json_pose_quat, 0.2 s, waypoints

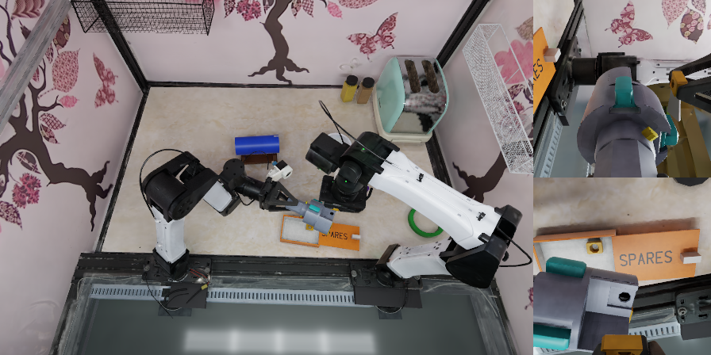R 137 -136 206, 0 0 -100, -22 -98 0, 23. L 164 -30 142, -39 -92 0, 0 0 100, 34. Camera -130 20 875, 46 3 -89, 3 -100 -2
{"right": {"position": [0.137, -0.136, 0.206], "rotation": [0.000, 0.994, -0.109, -0.002], "gripper": 0.023}, "left": {"position": [0.164, -0.030, 0.142], "rotation": [0.692, 0.695, -0.140, -0.138], "gripper": 0.034}}

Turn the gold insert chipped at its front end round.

{"right": {"position": [0.137, -0.136, 0.209], "rotation": [0.005, 0.946, 0.323, -0.003], "gripper": 0.000}, "left": {"rotation": [0.693, 0.695, -0.139, -0.136], "gripper": 0.000}}
